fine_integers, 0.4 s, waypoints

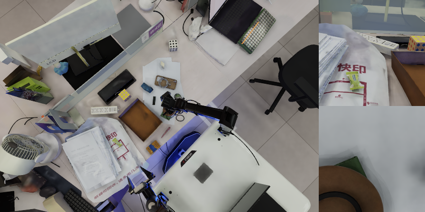R 351 -170 58, 16 -3 -99, -14 -99 0, 25. L 241 264 171, 98 -18 -5, -18 -98 6, 88. Camera 307 0 1279, 9 -10 -99, -73 -69 0
35140,-16977,5808,31097,-2189,2456,2482,24117,26433,17119,21605,-1350,20412,8780

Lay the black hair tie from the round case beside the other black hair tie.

35160,-16889,3673,31182,-2124,2410,2362,24118,26439,17121,21606,-1348,20415,8780
